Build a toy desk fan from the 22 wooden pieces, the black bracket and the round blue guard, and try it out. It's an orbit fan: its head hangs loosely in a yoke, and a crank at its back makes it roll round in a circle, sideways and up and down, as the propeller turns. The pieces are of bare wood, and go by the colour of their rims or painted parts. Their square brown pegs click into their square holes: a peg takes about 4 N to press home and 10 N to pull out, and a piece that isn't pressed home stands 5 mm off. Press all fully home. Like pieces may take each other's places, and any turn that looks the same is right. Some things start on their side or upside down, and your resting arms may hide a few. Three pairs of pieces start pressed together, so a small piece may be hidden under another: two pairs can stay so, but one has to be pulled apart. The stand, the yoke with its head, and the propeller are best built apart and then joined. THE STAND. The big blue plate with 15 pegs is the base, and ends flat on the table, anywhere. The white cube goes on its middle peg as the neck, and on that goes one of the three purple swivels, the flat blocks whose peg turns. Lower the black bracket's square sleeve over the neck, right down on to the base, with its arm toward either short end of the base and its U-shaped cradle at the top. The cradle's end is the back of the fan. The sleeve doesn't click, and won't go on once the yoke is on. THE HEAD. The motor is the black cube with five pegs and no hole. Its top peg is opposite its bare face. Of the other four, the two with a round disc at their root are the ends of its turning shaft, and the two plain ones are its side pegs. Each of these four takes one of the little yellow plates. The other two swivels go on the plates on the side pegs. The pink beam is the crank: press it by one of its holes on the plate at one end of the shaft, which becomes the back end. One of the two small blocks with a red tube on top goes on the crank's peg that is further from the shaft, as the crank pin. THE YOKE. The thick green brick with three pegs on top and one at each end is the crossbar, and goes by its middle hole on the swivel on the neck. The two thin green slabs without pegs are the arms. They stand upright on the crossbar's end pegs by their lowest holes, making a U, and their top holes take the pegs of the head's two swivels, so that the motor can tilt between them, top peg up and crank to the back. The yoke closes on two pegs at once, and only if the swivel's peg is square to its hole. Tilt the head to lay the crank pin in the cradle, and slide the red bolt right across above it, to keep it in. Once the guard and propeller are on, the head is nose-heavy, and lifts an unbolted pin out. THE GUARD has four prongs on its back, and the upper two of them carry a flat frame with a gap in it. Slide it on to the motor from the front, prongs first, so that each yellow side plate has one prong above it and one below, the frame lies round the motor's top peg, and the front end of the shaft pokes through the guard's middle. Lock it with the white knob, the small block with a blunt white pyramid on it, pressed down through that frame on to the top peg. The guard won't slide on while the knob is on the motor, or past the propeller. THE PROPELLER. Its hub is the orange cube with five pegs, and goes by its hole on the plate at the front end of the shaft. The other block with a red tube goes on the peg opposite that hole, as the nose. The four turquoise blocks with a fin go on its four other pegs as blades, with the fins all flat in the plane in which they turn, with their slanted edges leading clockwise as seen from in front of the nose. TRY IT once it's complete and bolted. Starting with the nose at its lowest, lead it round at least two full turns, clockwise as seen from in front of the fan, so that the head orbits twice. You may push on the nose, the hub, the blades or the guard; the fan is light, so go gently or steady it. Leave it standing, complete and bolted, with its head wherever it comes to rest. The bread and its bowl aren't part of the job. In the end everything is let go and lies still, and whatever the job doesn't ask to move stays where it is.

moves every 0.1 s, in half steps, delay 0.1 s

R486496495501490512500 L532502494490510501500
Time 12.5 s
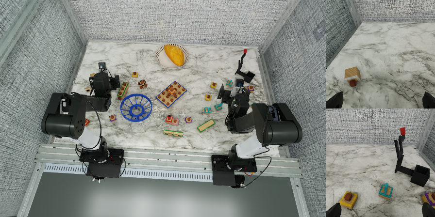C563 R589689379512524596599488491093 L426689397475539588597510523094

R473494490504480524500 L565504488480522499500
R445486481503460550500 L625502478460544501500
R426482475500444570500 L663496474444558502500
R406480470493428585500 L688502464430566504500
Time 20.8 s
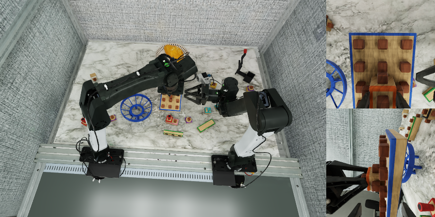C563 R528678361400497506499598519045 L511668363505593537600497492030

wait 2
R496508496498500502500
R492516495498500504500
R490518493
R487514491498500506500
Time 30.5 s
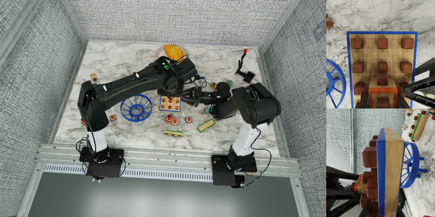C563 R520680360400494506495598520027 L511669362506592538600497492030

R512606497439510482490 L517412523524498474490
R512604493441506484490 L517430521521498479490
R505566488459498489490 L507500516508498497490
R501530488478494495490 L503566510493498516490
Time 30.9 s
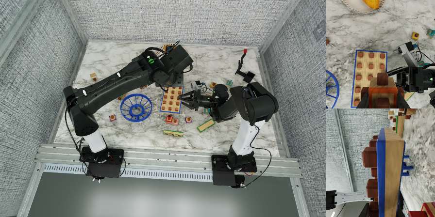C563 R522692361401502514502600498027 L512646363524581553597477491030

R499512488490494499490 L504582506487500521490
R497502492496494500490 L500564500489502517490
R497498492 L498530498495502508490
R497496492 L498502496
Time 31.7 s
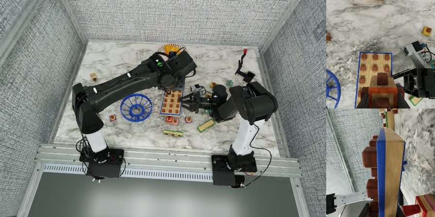C563 R522694360401504511503600492027 L513658364516586548599486493030

R500496502 L500494496
R500496504 L500494498
R500496504 L500494498
R500496504 L500494498
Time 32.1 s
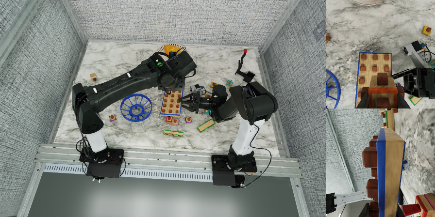C563 R522694360401504511503600492027 L513658364516586548599486492030

R500496502 L500494498
L498494500
L498494500
L498494500
L500494500
L500494500
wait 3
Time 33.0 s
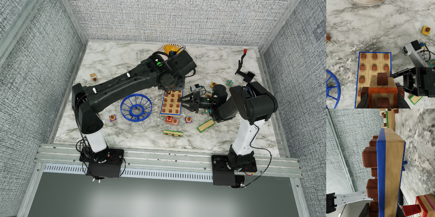C563 R522694360401504511503600492027 L513657364516586548599486492030

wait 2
L479510521498498504490
L459518545495498508490
L423536581491496515490
L398552605485498521490
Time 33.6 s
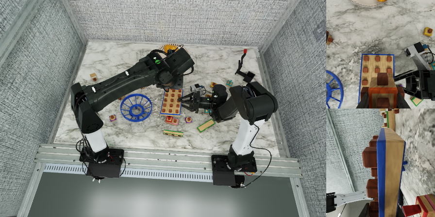C563 R522694360401504511503600493027 L510657368515587548599487493030

L389568611481502523490
L391584609475506524490
L399598607471510522490
L403598608471512518490
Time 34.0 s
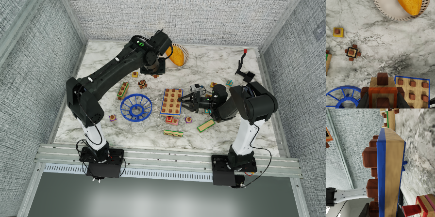C563 R522693360401504511503600493027 L488665390503591541600496500030

L405590608475514512490
L407586608476514508490
L407592606478512503490
L408600604478512501490
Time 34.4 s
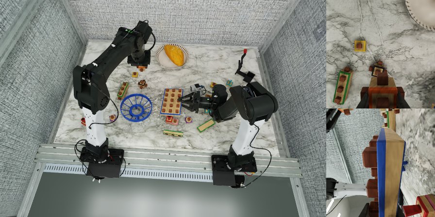C563 R522693360401504511503600493027 L471675409500595532600501499030

L427616579482512499490
L447624555486510499490
L480606525490510499490
L499590512494508498490
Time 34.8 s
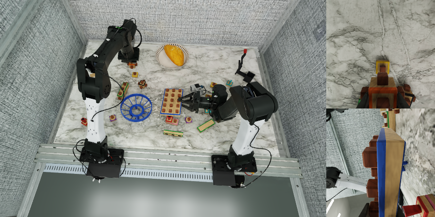C563 R522693360401504511503600493027 L459687420499596526600501498030

L506568506496506498490
L508554503496504498490
L506544502
L504542498494502498490
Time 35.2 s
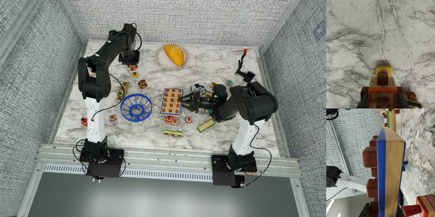C563 R522693360401504511503600493027 L459692421501596527600501495031

L504542496492500501490
L504542494492500501490
L502538494492500501490
L500530494492500501490
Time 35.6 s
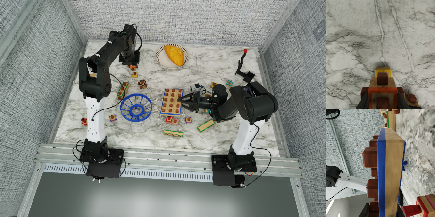C563 R522693360401504511503600493027 L460695421501597526600501494031

L500516496
hold
L500496500
L500494500
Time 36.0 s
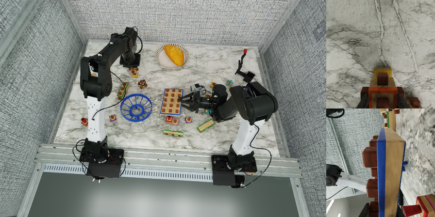C563 R522693360401504511503600493027 L460698421501597523600501494031

L500494500
L500496500
L500496500
L500496500
L500496500
L500496500
L500496500
L500496500
L500496502
L500496502
L500494502
L500496502
L500496502
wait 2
L504504502
L506508500
L510512499
L508514499
L508518499
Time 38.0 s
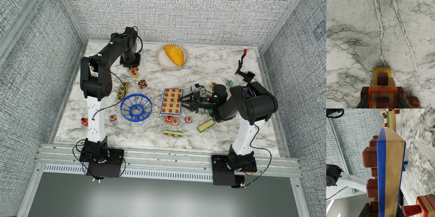C563 R522693360401504511503600493027 L460697421501597524600501494031

L504524500
L500526498
L500526496
L500524494
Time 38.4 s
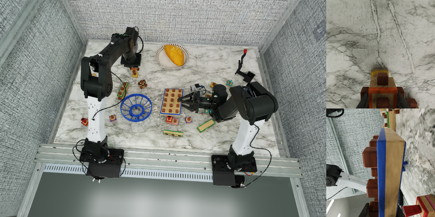C563 R522693360401504511503600493027 L461698421501597525600500493031

L500522496
L500522494
L500522494
L500520494
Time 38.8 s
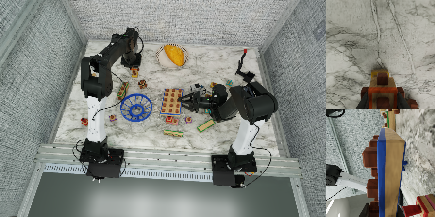C563 R522693360401504511503600493027 L461699421501597524600500494031

L500512498
L500508500
L500506500
L500506498
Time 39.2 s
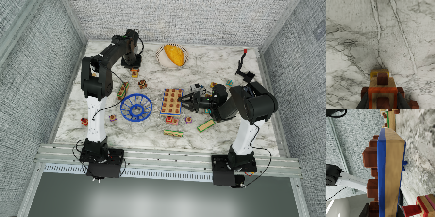C563 R522693360401504511503600493027 L461700421501597524600500494031

L500504498
hold
hold
hold
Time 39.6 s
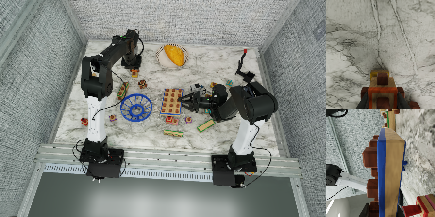C563 R522693360401504511503600493027 L461701421501597524600500494031

hold
L494500500
L488500501502500502490
L488500501
L492500501
L494498500
L494498500
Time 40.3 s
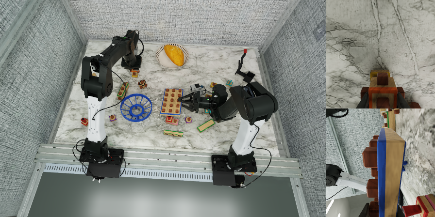C563 R522693360401504511503600493027 L461701421501597524600500494031

L494498500
L494498500
L494498500
L494498500
L494498500
L494498500
L494498500
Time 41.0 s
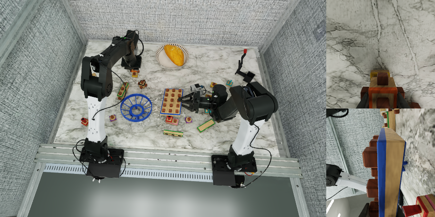C563 R522693360401504511503600493027 L461701421501597524600500494031

L494498500
L498498498
L502500498
hold
hold
hold
L496500498
L496500498
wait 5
L496500498502498502490
L494500496
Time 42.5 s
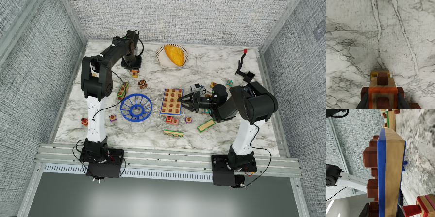C563 R522693360401504511503600493027 L461701421501597524600501494031

L494502496
L494502498
L496502498
L496504498
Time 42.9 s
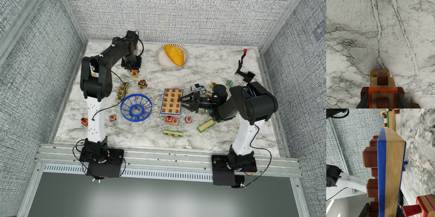C563 R522693360401504511503600493027 L461701421501597525600501494031

L496504496
L496504494
L492506497
L486506499
L490506501
L494506502
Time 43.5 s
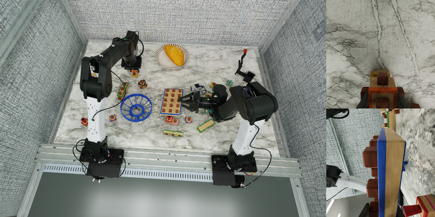C563 R522693360401504511503600493027 L461701420500597526600501495031

L498506500
L504506498
L502508496
L498508496
L494508496
L496508496
L498508496
L498508496
L496508496
L496508496
L498508496
L500508496
L492502497
L484496499500500502490
L486496499
L488496499
L488498499
L488500499
L488502499
L488502499
L488504499
L488504499
